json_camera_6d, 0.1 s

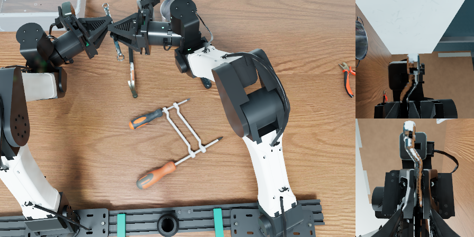R -155 -213 776, -100 -7 3, 1 34 94, 25. L -174 -240 788, 79 -58 19, -2 -34 -94, 8. Camera 841, -2 -34 -94
{"right": {"position": [-0.155, -0.213, 0.776], "rotation": [0.074, -0.938, 0.339, 0.008, 0.340, 0.940], "gripper": 0.025}, "left": {"position": [-0.174, -0.240, 0.788], "rotation": [-0.610, -0.740, 0.284, -0.021, -0.343, -0.939], "gripper": 0.008}}

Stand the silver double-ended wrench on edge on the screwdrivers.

{"right": {"position": [-0.154, -0.217, 0.778], "rotation": [0.099, -0.934, 0.344, 0.008, 0.346, 0.938], "gripper": 0.026}, "left": {"position": [-0.174, -0.240, 0.788], "rotation": [-0.610, -0.740, 0.285, -0.021, -0.344, -0.939], "gripper": 0.000}}
